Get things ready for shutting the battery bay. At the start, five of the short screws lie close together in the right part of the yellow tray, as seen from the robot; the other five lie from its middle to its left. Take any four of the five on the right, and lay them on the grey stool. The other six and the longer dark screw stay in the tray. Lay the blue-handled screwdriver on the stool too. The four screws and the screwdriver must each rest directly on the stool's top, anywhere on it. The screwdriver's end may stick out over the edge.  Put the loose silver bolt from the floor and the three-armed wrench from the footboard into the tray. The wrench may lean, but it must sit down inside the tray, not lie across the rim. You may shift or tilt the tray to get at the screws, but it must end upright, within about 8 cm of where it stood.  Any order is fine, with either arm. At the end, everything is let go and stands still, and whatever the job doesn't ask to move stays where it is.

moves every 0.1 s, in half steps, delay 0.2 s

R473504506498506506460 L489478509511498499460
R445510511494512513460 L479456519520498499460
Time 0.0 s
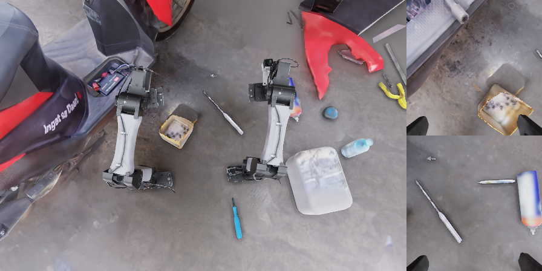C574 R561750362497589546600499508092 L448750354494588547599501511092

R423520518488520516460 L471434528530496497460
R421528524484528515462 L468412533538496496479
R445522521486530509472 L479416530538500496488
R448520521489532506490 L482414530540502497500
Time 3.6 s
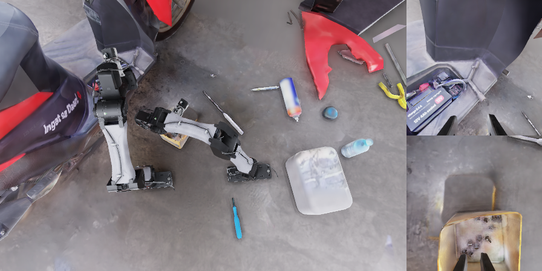C574 R473791343521588542583507444015 L433718367493555583598489516032

R498504496509504492500 L499506502
R498506496509504492500 L499506502
R497506495509502492500 L499504502
R500504497508502491500 L502504501
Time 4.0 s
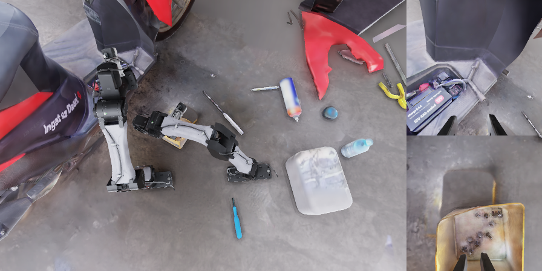C574 R471793341522588543582507443015 L433718367493555583598489516032

R502500501508502491500 L499504502
R506496505508502491500 L500504500
R508494507508500491500 L500504500
R509494505506500490500
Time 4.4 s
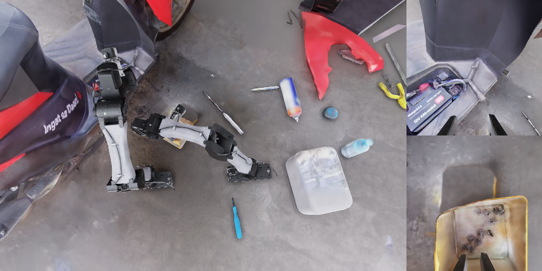C574 R470794340522587543581508442015 L433718367493556583598489516032

R509494505506500490500
R510496501505500491500
R515498497504498490500
R515498497501498490500
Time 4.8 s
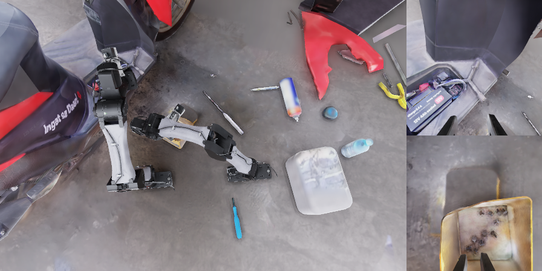C574 R469793341523586546581510442015 L433718367493556583598489516032

R515498497499500492500
R511500499
R506502500
hold
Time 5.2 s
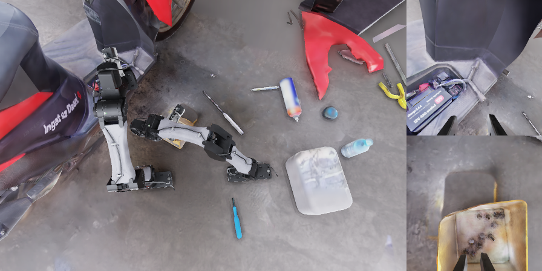C574 R471793340526585547582507443015 L433719367493556583598489516032

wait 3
R506518511
R514536523
R520552528
R517550536499500507500
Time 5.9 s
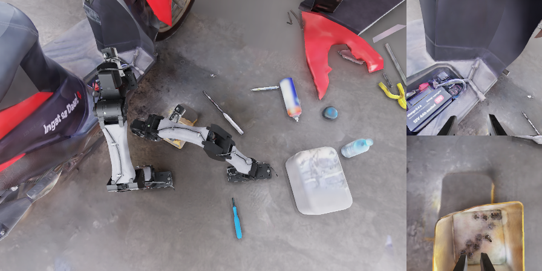C574 R472795340528584546582504443015 L433719367493556583598489516032

R504536538502500513500
R495522533504498517500
R490514523504496517500
R490510518505496515500
